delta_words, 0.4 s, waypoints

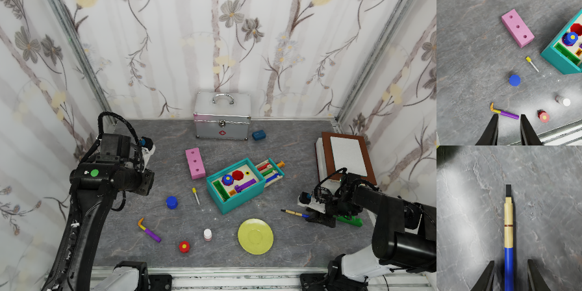R 343 860 362, -47 87 16, 30 -1 96, 37. L -211 618 368, 17 85 49, 95 0 -32, 25. Camera 881, 0 78 63, 100 0 0

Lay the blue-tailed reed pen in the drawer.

R left 2 down 3 near 1 tipnear 1 ccw 1 close 4 L tipaway 0 open 1
